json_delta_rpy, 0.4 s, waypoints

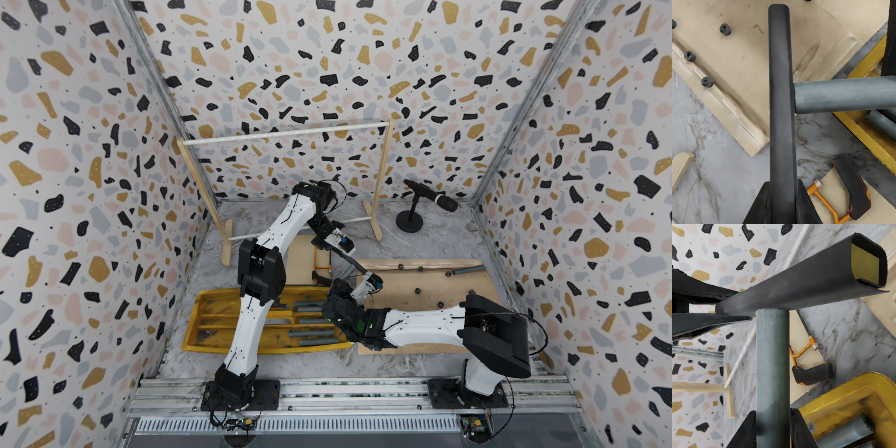R 268 40 140, 90 19 -40, -24 -54 -81, 19. L 368 33 159, -24 -52 -82, -68 69 -23, 14. Camera -125 66 894, 64 -2 -77, -1 -100 1

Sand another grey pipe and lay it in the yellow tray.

{"right": {"position": {"x": 0.1, "y": -1.9, "z": -1.7}, "rotation": {"roll": -1.0, "pitch": -0.1, "yaw": -0.3}, "grip": 0.00}, "left": {"position": {"x": 18.4, "y": 47.0, "z": -1.7}, "rotation": {"roll": 1.6, "pitch": 2.0, "yaw": 6.0}, "grip": 0.00}}
